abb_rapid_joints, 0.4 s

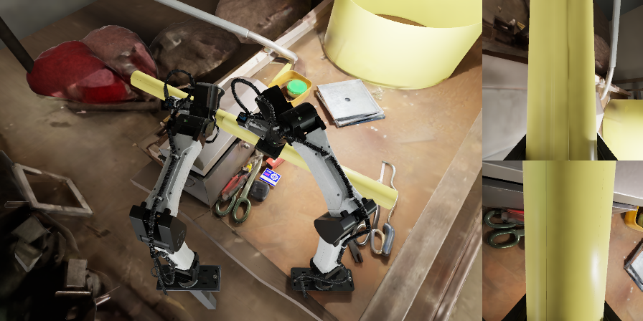R joints 33 100 128 -90 6 -32, 315 -36 345, 45 17 -88, 82 -47 33, 54. L joints -15 90 101 -48 -23 -77, 436 170 361, 82 18 -55, 57 -37 73, 50. Camera -192 16 997, 56 3 -83, 2 -100 -3
T_ROB_R: MoveAbsJ [33.1,99.5,127.6,-90.0,6.1,-32.3], vmax, fine, tool0;
T_ROB_R: g_MoveTo 53.7;
T_ROB_L: MoveAbsJ [-15.4,90.0,101.1,-47.6,-22.9,-77.1], vmax, fine, tool0;
T_ROB_L: g_MoveTo 49.9;

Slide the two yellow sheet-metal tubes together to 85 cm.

T_ROB_R: MoveAbsJ [34.4,102.0,129.1,-88.5,6.4,-31.1], vmax, fine, tool0;
T_ROB_R: g_MoveTo 13.1;
T_ROB_L: MoveAbsJ [-16.0,90.0,100.6,-48.5,-23.4,-77.2], vmax, fine, tool0;
T_ROB_L: g_MoveTo 39.9;
